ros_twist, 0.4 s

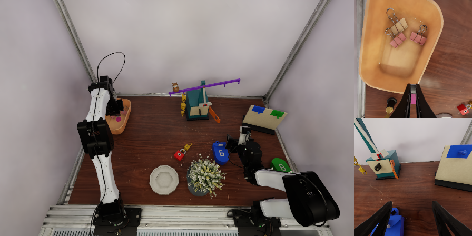R 355 -253 110, 95 5 -30, 4 -100 -7, 74. L 480 377 124, 22 -3 -98, 22 -97 8, 9. Camera -147 63 894, 62 -1 -79, 0 -100 2

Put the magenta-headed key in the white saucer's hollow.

right_twist: {linear: {x: 0.001, y: 0.102, z: 0.044}, angular: {x: 0.23, y: 0.02, z: 0.26}}
right_gripper: {position: 0.061}
left_twist: {linear: {x: -0.030, y: -0.106, z: 0.047}, angular: {x: -0.25, y: -0.10, z: 0.13}}
left_gripper: {position: 0.000}
